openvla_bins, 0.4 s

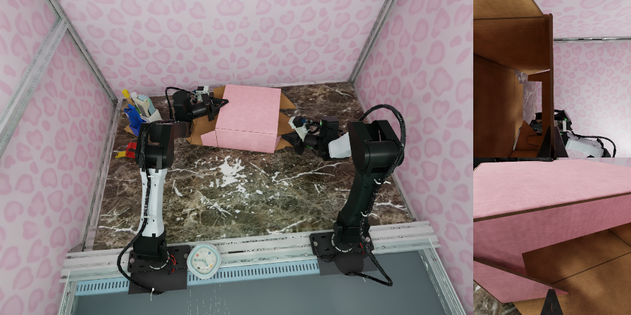R 192 -83 1005, -81 -21 55, 49 -75 44, 0. L -44 -225 1011, 93 -32 16, -3 -52 -85, 2. Camera 869, -3 -52 -85

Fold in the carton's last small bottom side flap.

154 126 142 119 131 127 0 128 133 133 124 127 129 0
